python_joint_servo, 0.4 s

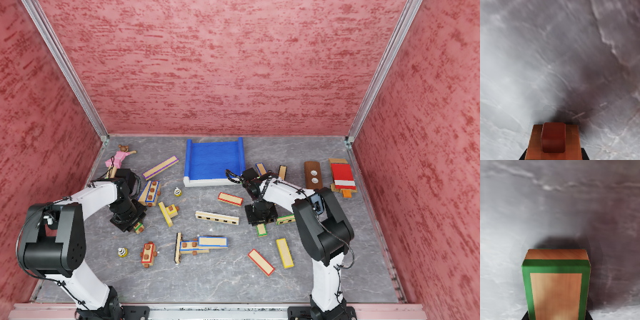R joints 30 112 74 -53 0 18, 301 -136 17, -1 -1 -100, 21 -98 1, 30. L joints 0 99 59 -50 1 -56, 284 304 25, -1 -1 -100, 83 -55 0, 31. Camera -126 -62 893, 64 0 -77, 0 -100 0
right.servo_j([0.516, 1.950, 1.292, -0.924, 0.003, 0.310])
right.gripper.move(0.030)
left.servo_j([0.007, 1.723, 1.023, -0.878, 0.022, -0.978])
left.gripper.move(0.031)

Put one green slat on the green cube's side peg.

right.servo_j([0.570, 1.767, 1.327, -0.994, 0.000, 0.421])
right.gripper.move(0.000)
left.servo_j([-0.038, 1.636, 1.178, -1.074, 0.129, -1.081])
left.gripper.move(0.000)
